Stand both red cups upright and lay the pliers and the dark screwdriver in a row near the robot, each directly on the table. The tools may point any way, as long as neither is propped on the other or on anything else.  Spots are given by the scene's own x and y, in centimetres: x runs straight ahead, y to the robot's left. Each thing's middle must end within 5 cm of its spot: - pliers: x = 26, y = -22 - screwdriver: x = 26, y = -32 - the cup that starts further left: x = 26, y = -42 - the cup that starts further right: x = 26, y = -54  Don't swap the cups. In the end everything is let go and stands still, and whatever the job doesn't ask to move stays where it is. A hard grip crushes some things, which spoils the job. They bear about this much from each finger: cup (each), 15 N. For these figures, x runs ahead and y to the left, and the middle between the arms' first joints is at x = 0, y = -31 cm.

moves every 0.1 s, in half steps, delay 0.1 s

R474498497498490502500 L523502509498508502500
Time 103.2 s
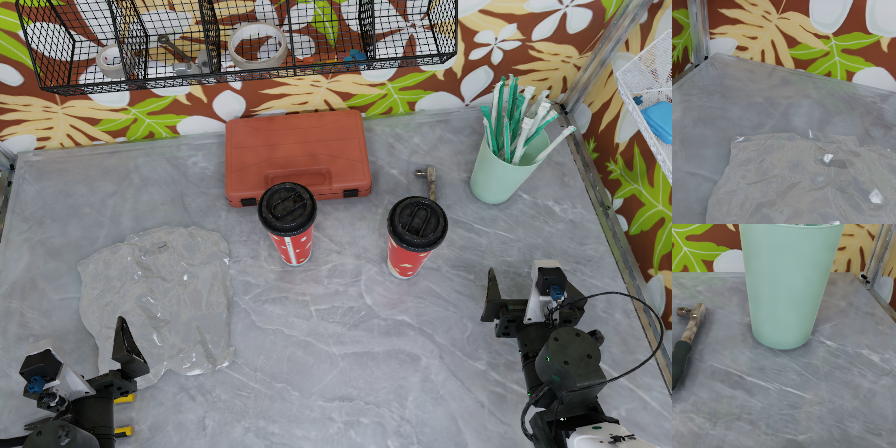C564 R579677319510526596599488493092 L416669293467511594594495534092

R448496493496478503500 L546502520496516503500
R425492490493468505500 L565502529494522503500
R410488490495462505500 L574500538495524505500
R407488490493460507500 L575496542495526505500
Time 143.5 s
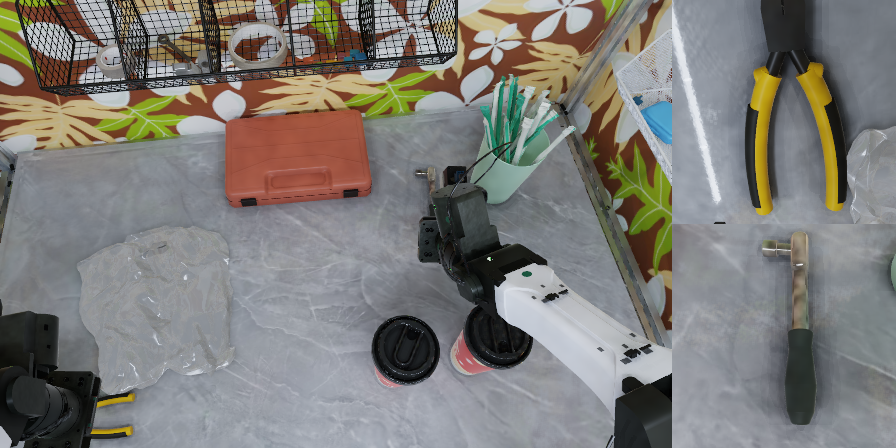C564 R550685341503577564600497500045 L415686265487599498504503600046

R506534561498506484500 L440524496
R517554553498502484500 L436530498499504494500
R523572537497498496500 L439532500500508498500
R523570539499498504500 L443530505502512500500
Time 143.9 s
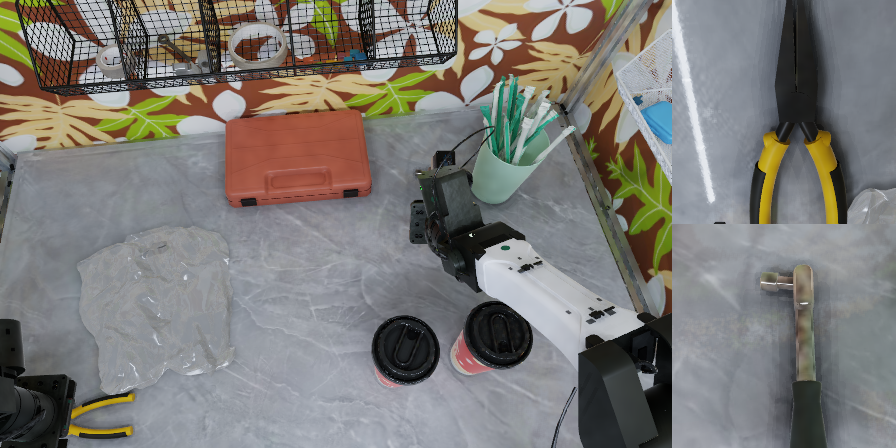C564 R550690351507577564600492497045 L405689264488599496499504600046

R512544534503498508500 L461522507504512501500
R498528528505496509500 L469528508502512502500
R489518523505494507500 L475532507502512502500
R487518523505494505500 L475536503500512502500
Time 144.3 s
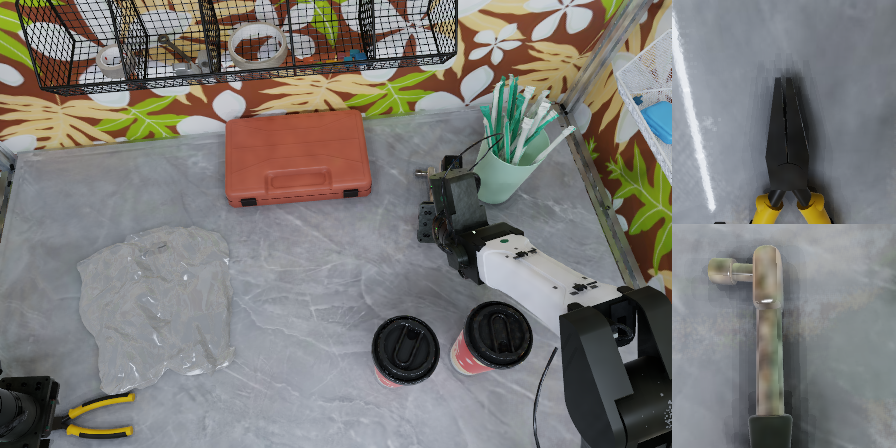C564 R554699355507577563600495496045 L398693264488599497501503600046

R490524515502494502500 L476534501500510502500
R495520509 L484522502500508502500
R497510506 L490520503502508502500
R498504504 L494520501500506502500
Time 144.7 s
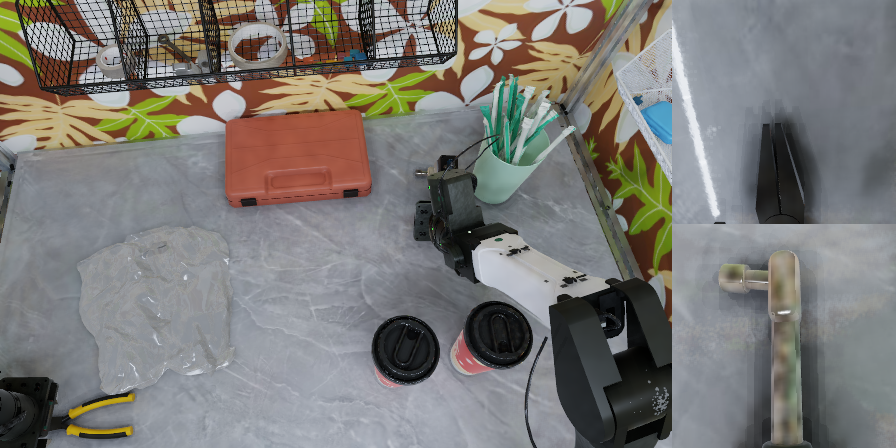C564 R553702357504577564600497497045 L395697265487599497504503600046

R496502501 L494524497
R496504499 L494526497
R498506500 L492524497
R498504500 L492522497
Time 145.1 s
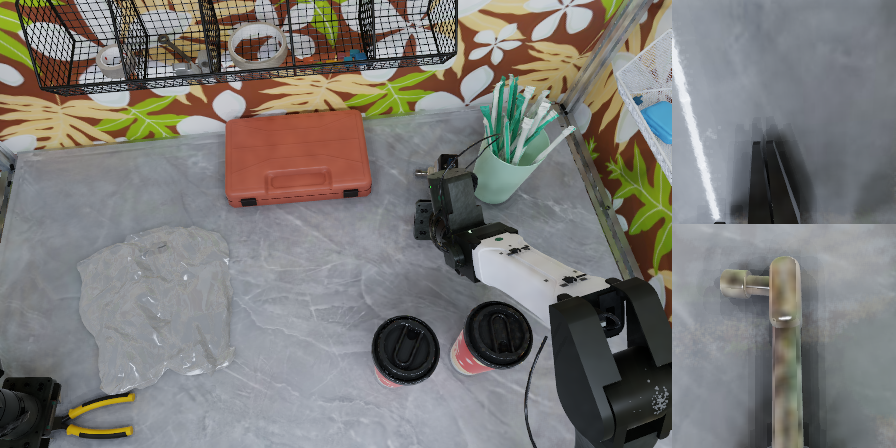C564 R553702357504576564600497498045 L394699265487599497504503600046

R498506500 L494516497
R498504500 L497512496
L497510496
L497510496
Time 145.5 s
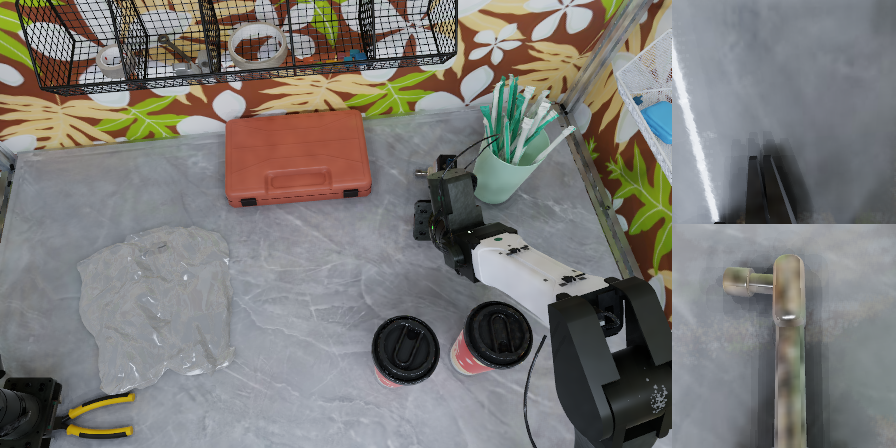C564 R553702358504577564600496498045 L394701265487599498504503600046

L497510496
L497510496
L497510496
L497510496
L497510496
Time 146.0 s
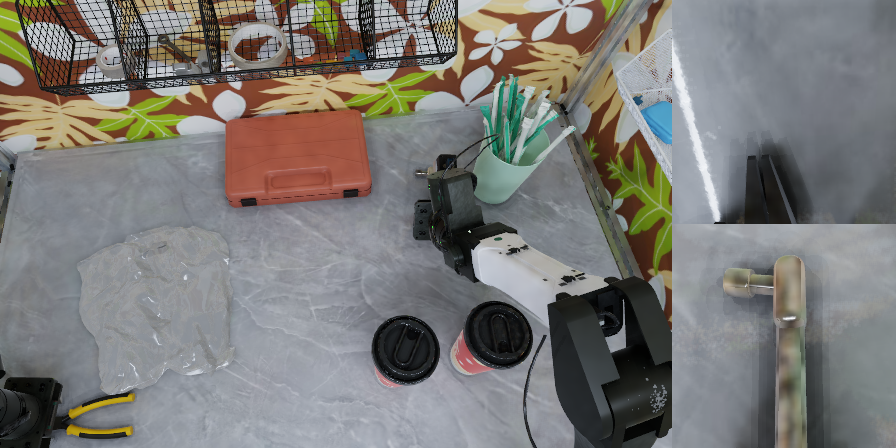C564 R552702358504577564600496499045 L394701265487599498505503600046

L497510496
L497510496
L497510496
L497510496
R500502498500500500492 L497510496500500502492
R502502498500500500492 L497510496500500502492
R502502498500500500484 L496510499500500502484
R500502498500500500484 L498510500502502502484
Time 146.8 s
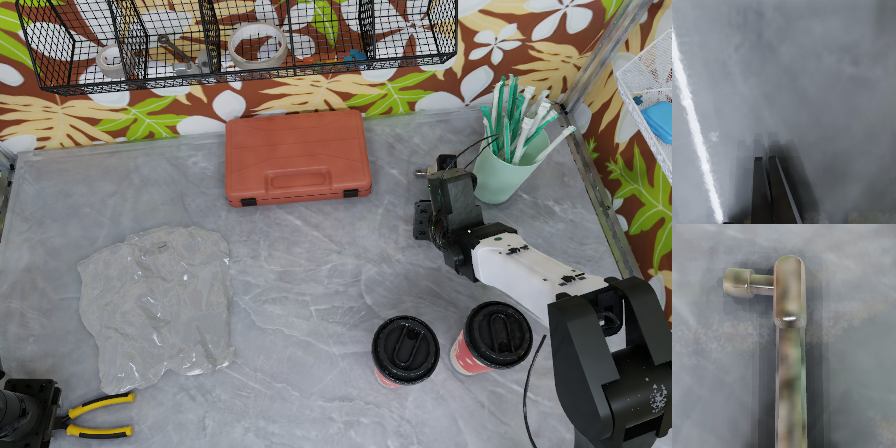C564 R552702358504577564600496499034 L394701264487599497505504600036

R500502498500500500484 L498510502502500500484
R500502498500500500485 L500510502502500500484
R500502498500500500486 L500510502502500500486
R500502498500500500487 L500510502500500500487
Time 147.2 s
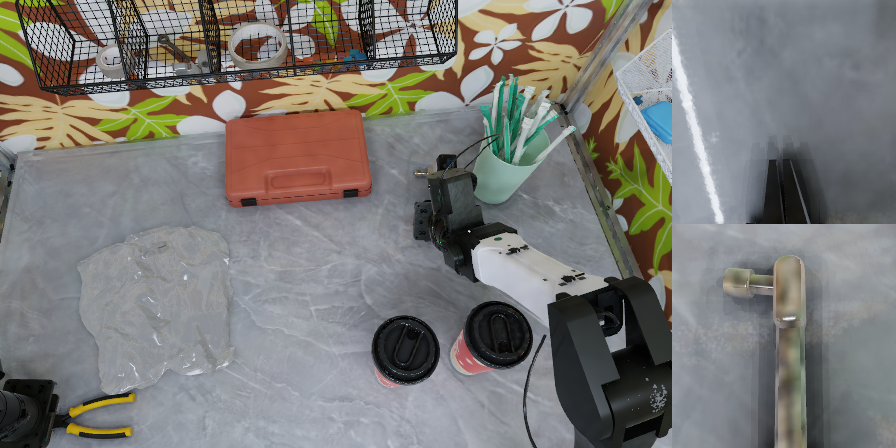C564 R552702358504577564600496499021 L393701264486599497506504600021

R500502498500500500492 L500510502500500500492
R502502498500500500492 L500510502502500500492
R500480500500500500492 L501506496500500500492
R496458499 L501502490
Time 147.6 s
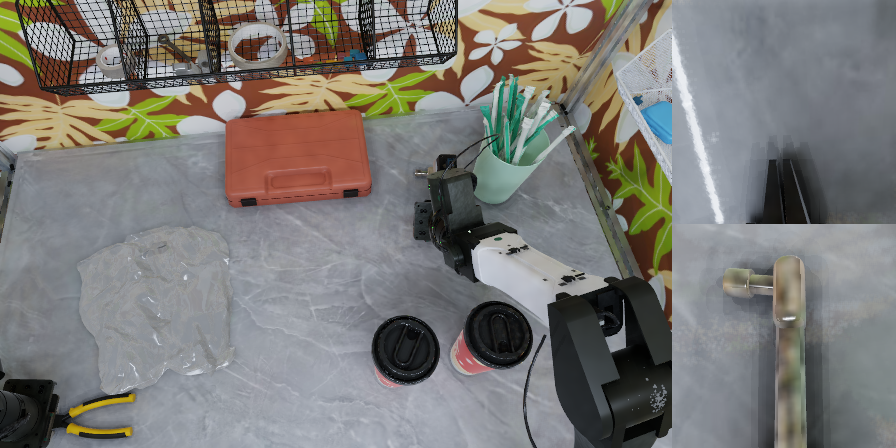C564 R552702358504577564600496499021 L393701264486599497506504600021

R489438505 L502500484
R484418512 L503496478
R486422512 L503490476
R489432509 L503482476
R492448499 L503460480
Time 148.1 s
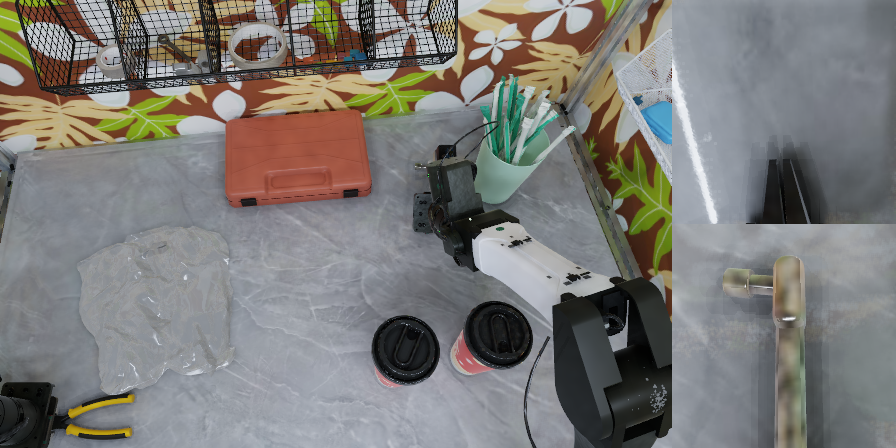C564 R552698359504578563600496499021 L393700264486599500505501600021

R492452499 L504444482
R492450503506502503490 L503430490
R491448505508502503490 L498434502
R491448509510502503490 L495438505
